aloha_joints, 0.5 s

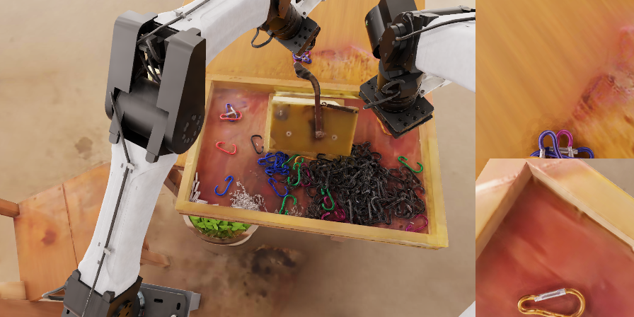R joints 13 115 81 -50 18 67, 396 -189 41, 17 -27 -95, -82 -58 1, 61. L joints -20 146 126 -37 11 17, 573 -11 42, 44 -36 -82, -64 -77 0, 46. Camera 62 7 558, 38 14 -91, 16 -98 -8
[-0.343, 2.548, 2.199, -0.646, 0.196, 0.289, 0.49, 0.235, 2.004, 1.413, -0.865, 0.307, 1.164, 0.64]

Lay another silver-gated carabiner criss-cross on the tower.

[-0.351, 2.560, 2.166, -0.619, 0.199, 0.291, 0.47, 0.235, 2.028, 1.376, -0.790, 0.326, 1.171, 0.65]
